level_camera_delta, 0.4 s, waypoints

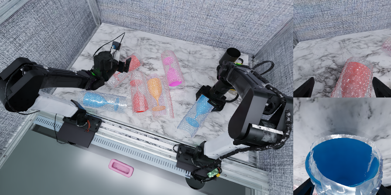R 299 643 273, -11 99 -11, 74 1 -67, 86. L -135 564 523, 32 30 90, 92 12 -37, 93. Camera 710, 0 90 44, 100 0 0

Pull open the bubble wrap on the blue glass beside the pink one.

R500516497500499498499 L536492465499499498495
